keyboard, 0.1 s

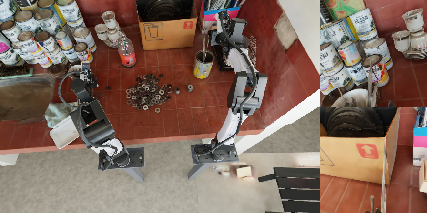R 246 635 771, -36 35 86, 93 12 34, 3. L -386 690 581, -26 3 97, 90 36 23, 33. Camera 902, -1 88 47, 100 2 0

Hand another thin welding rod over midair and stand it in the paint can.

R> f5 w1 k1 x3 L> a1 w5
